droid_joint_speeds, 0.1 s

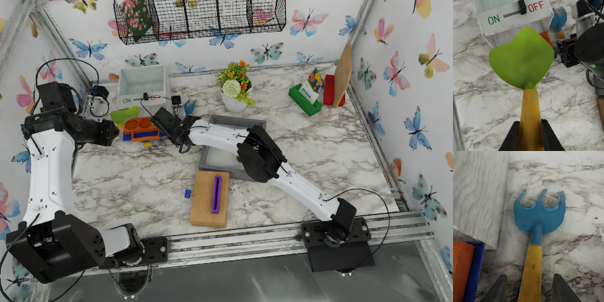R joints 54 158 139 -37 36 40, 447 151 42, 75 3 -66, 4 -100 0, 49. L joints 13 71 71 -60 17 26, 294 324 239, 53 -18 -83, -31 -95 1, 23. Camera -170 22 860, 51 -3 -86, -9 -100 -3

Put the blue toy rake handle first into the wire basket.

[0.00, -0.01, -0.03, 0.02, 0.00, 0.00, 0.47, 0.00, 0.00, 0.00, 0.00, 0.00, 0.00, 1.00]
